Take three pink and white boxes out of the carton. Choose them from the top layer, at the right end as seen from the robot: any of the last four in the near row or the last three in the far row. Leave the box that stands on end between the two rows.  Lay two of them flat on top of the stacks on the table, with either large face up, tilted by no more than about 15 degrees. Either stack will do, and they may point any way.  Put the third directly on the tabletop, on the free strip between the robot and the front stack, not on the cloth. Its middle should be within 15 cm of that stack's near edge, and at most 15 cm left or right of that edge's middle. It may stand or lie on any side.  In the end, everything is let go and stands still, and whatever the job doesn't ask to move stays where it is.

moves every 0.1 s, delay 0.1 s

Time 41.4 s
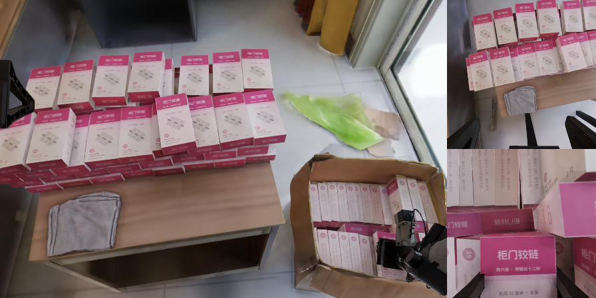C559 R609725303509589545599498483061 L429573311499587549600501499092

R497500498500500501495
R498500499500500501495
R499500500500500501505
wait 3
R498486500
R497473501
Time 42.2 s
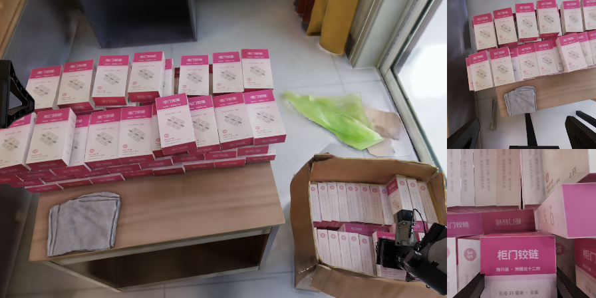C559 R609725302509589545599499483061 L429573311499587549600501499092

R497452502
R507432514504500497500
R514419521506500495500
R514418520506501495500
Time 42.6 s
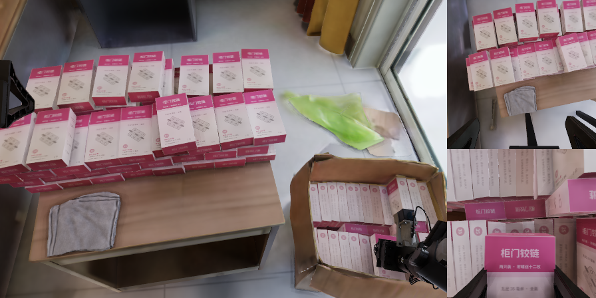C559 R605706301505591542599502484057 L429573311499587549600501499092

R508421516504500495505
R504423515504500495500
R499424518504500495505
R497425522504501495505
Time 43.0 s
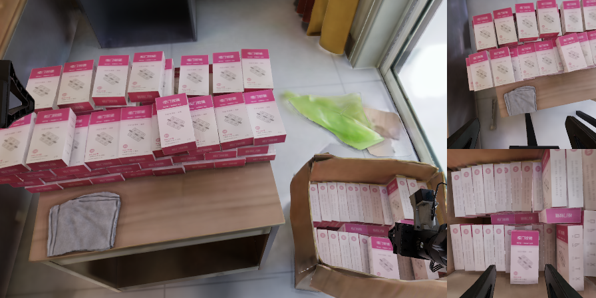C559 R602683304502591542599504486051 L429573311499587549600501499092

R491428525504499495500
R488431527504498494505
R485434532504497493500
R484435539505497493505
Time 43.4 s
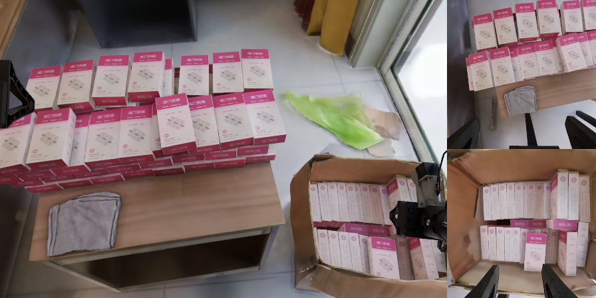C559 R593667308498591541599506492046 L429573311499587549600501499092

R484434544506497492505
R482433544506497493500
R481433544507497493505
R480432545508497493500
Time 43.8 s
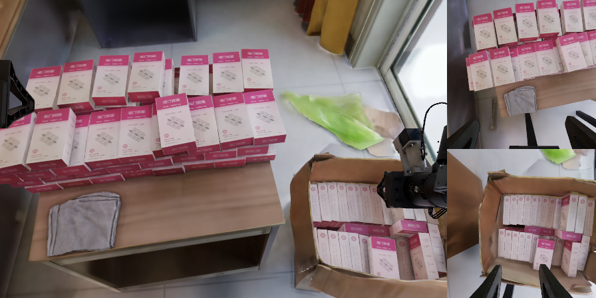C559 R580649320495592540600505502039 L429573311499587549600501499092

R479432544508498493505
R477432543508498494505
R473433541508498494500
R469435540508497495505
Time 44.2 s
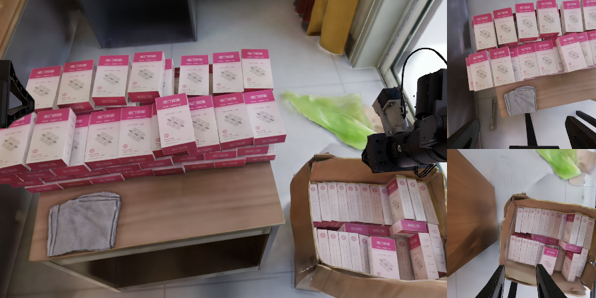C559 R568632331492591540599504510033 L429573311499587549600501499092

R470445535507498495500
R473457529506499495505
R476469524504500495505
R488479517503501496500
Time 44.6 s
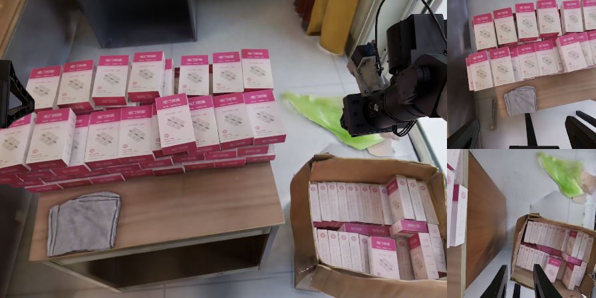C559 R555621338490590542599503516027 L429573311499587549600501499092

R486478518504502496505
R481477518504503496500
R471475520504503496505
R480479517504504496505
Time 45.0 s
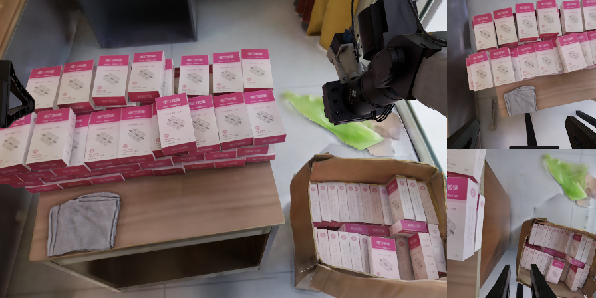C559 R547618341489590541598503518022 L429573311499587549600501499092

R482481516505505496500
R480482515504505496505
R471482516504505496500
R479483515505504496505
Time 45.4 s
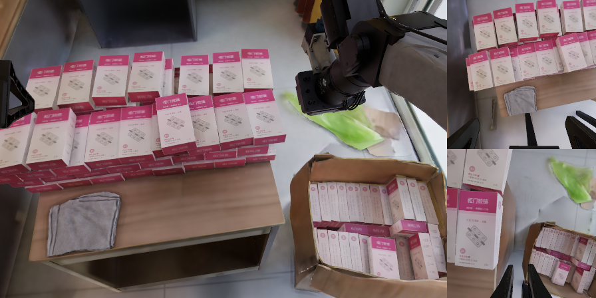C559 R534615344490591541598503518015 L429573311499587549600501499092

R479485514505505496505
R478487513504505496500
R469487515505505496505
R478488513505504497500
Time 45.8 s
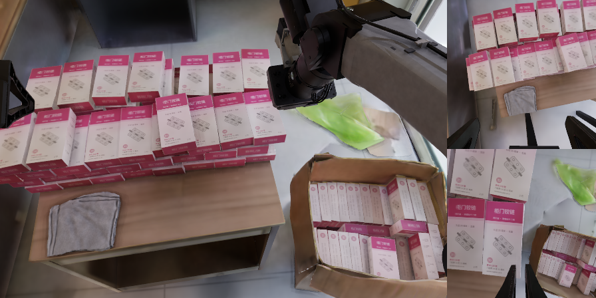C559 R523615346490591541598502518009 L429573311499587549600501499092

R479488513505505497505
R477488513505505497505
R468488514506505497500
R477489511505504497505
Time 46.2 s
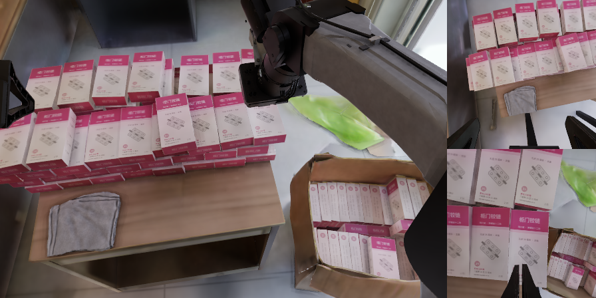C559 R513614347491591541598502518004 L429573311499587549600501499092

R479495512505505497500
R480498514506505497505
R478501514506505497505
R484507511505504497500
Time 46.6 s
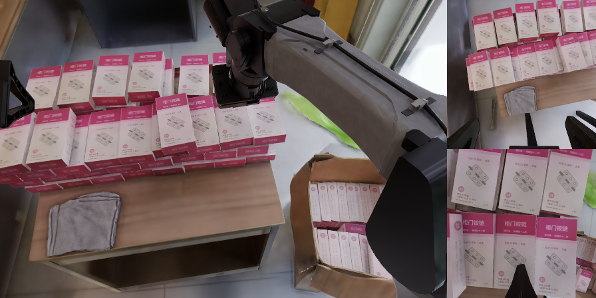C559 R502618348492591540598501518000 L429573311499587549600501499092

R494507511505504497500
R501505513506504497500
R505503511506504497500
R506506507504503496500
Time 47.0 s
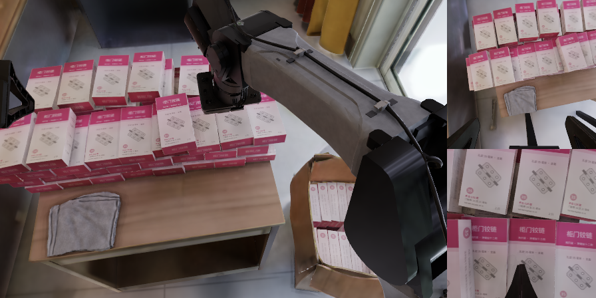C559 R499621349491590542599502516000 L429573311499587549600501499092

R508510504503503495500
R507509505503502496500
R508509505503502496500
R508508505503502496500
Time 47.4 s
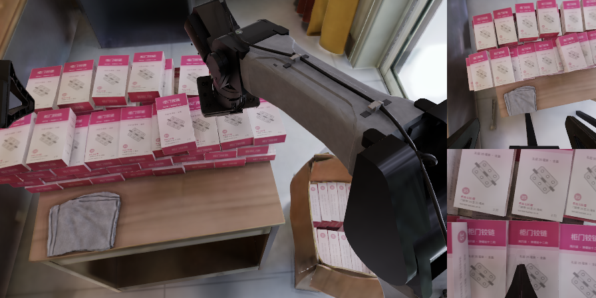C559 R499624349491590543599502516000 L429573311499587549600501499092

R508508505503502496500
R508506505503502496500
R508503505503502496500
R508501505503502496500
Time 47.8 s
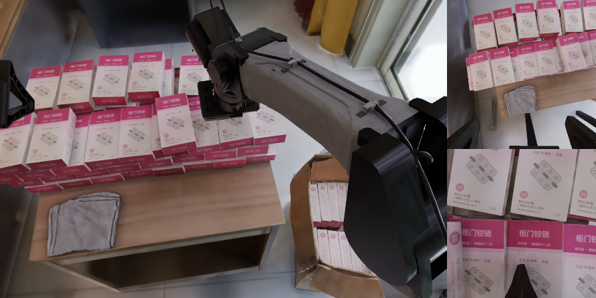C559 R499626349491590542599502516000 L429573311499587549600501499092

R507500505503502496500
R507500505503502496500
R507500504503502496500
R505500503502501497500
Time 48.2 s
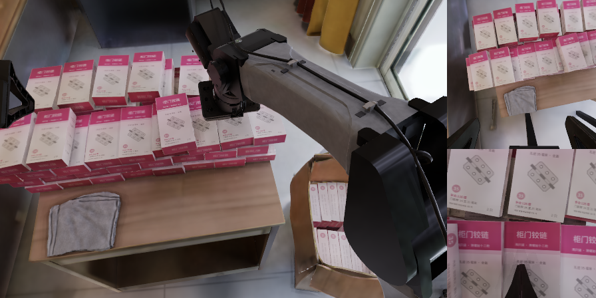C559 R500626350494589544599499515000 L429573311499587549600501499092

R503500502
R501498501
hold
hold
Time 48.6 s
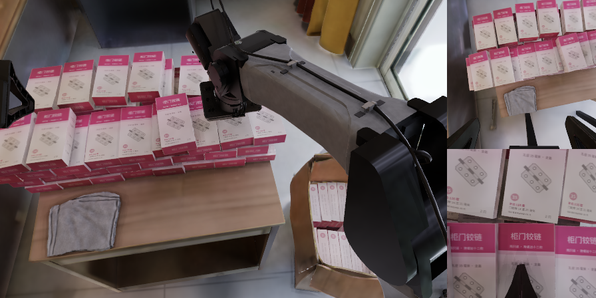C559 R501626350496589545599498514000 L429573311499587549600501499092

hold
R500485498502500501540
R500471496503500501540
R509452492505500501540
R517432491508500503540
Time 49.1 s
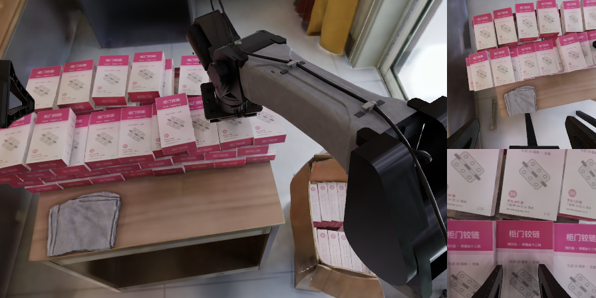C559 R502627348498591542599496514049 L429573311499587549600501499092

R528432495510501504540
R539445497508502504524
R550471496503503502509
R541489497
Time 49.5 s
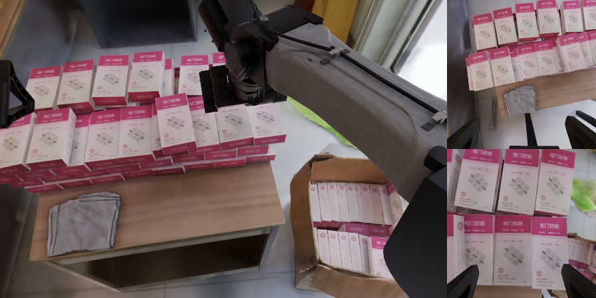C559 R514613346498588548599496511091 L429573311499587549600501499092

R537493495499501502500
R535489494500500503500
R539485493501500504500
R533482496502501504500
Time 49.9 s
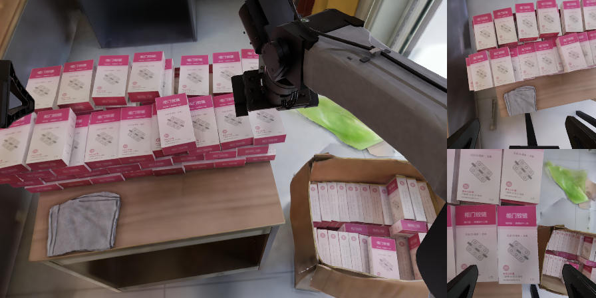C559 R526615345501590544600495508091 L429573311499587549600501499092

R533486494502500503500
R534491492501500503500
R539495490500500503500
R532491493501500504500
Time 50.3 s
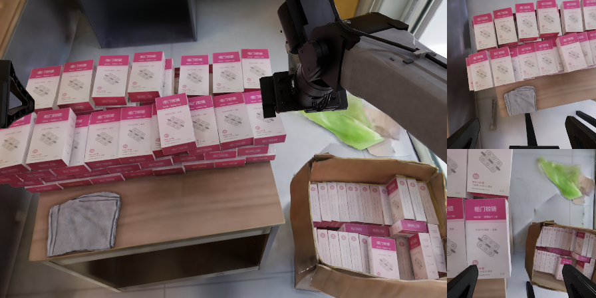C559 R536617343502591542600495505091 L429573311499587549600501499092

R530493492502500504500
R530495490502500504500
R536499487501500503500
R529496490501500503500
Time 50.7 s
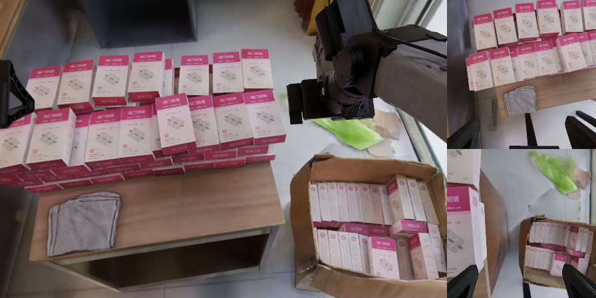C559 R549621340504592540600495502091 L429573311499587549600501499092

R526499490502500503500
R526502488503500504500
R532507484502501503500
R525502488502500503500
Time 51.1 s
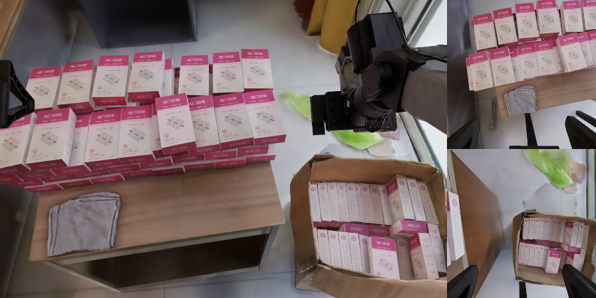C559 R558626337504592539600496499091 L429573311499587549600501499092

R522504488502500503500
R521507487503500503500
R526512483502501503500
R521507486502500503500
